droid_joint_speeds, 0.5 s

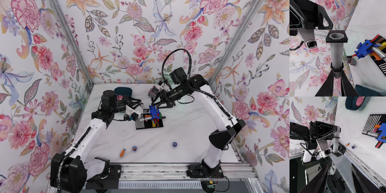R joints 32 105 121 -81 -47 27, 259 3 340, -15 78 -61, 19 -58 -79, 51. L joints -14 69 52 -3 48 95, 310 100 297, 44 -87 -23, -25 12 -96, 17. Camera -124 71 882, 63 -1 -77, 0 -100 1

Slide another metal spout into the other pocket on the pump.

[0.00, 0.00, 0.00, 0.00, 0.00, -0.01, 0.45, -0.08, 0.03, -0.03, 0.15, 0.09, 0.18, 1.00]
